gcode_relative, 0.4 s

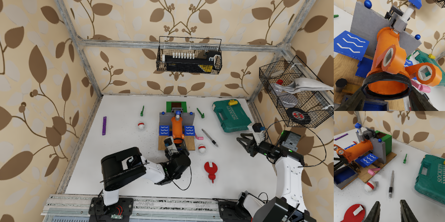R 272 -302 215, 70 59 -41, 65 -76 0, 30. L 289 -7 107, 97 -11 -22, 2 -87 50, 65. Camera -128 51 879, 64 1 -77, 3 -100 1

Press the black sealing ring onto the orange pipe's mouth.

T1 G91 G1 X0.0 Y0.0 Z0.0 A0.0 B0.0 C0.0 S29.3
T2 G91 G1 X4.1 Y0.6 Z-0.3 A0.0 B0.0 C0.0 S24.3
